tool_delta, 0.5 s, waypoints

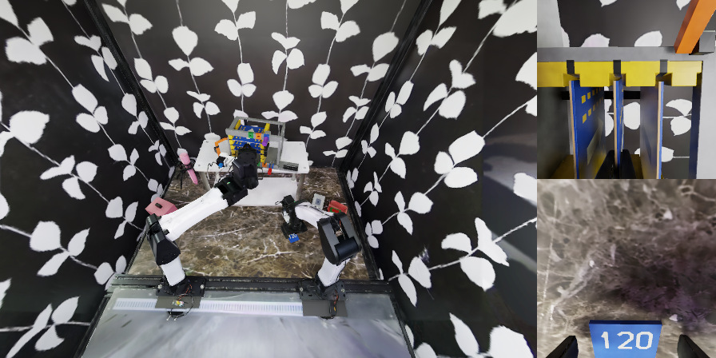R 143 889 368, 2 100 -7, 93 0 37, 73. L -77 468 555, -13 0 99, 0 -100 0, 3. Camera 908, 2 77 64, 100 -2 0

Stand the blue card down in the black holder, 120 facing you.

R497500507500498500497 L499500504500500500498
